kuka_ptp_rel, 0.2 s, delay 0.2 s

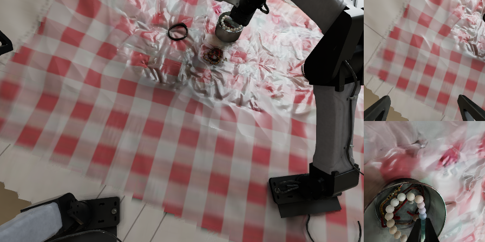R joints 11 144 135 -54 3 -48, 583 -208 60, 42 3 -90, 77 -55 34, 7. L joints 11 77 100 -84 6 10, 277 351 309, 48 1 -88, 0 -100 -1, 92. Camera 48 73 547, 32 -9 -94, -11 -99 6

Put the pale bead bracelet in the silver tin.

R: PTP_REL {A1 -0.01, A2 -0.07, A3 -0.24, A4 0.08, A5 -0.01, A6 -0.03}
R: GRIP(0.0)
